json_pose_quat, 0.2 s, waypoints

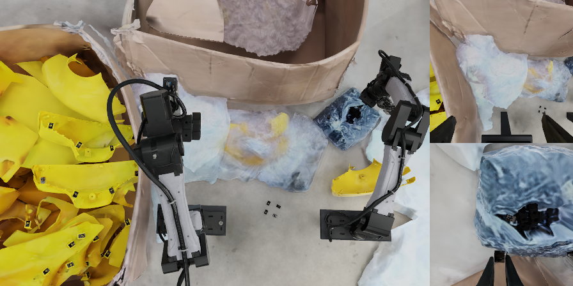R 494 -384 123, 4 -1 -100, -77 64 -4, 11. L 268 305 617, 48 -1 -88, 0 -100 1, 92. Camera 58 195 1504, 17 1 -99, 3 -100 0
{"right": {"position": [0.494, -0.384, 0.123], "rotation": [0.017, -0.424, 0.906, -0.016], "gripper": 0.011}, "left": {"position": [0.268, 0.305, 0.617], "rotation": [0.007, 0.969, 0.001, 0.246], "gripper": 0.092}}

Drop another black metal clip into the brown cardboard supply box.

{"right": {"position": [0.496, -0.383, 0.144], "rotation": [0.020, -0.423, 0.906, -0.017], "gripper": 0.007}}
